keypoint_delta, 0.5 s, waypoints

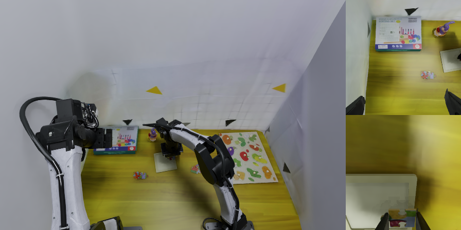R 9 870 421, 2 100 1, 98 -2 20, 29. L -266 579 342, -3 87 48, 100 0 5, 92. Camera 903, 1 78 62, 100 -2 0

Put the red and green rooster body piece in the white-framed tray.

R494510493504500501496500499 L500500500
